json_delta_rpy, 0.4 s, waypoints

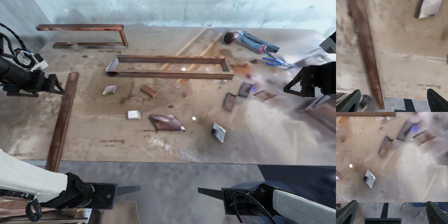R 276 -362 313, 47 -2 -88, -1 -100 1, 94. L 329 471 206, 19 1 -98, 15 -99 2, 94. Camera 47 0 560, 51 3 -86, 3 -100 -1

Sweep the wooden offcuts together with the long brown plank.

{"left": {"position": {"x": 42.2, "y": 95.2, "z": -117.9}, "rotation": {"roll": -1.1, "pitch": 11.5, "yaw": 6.3}}}
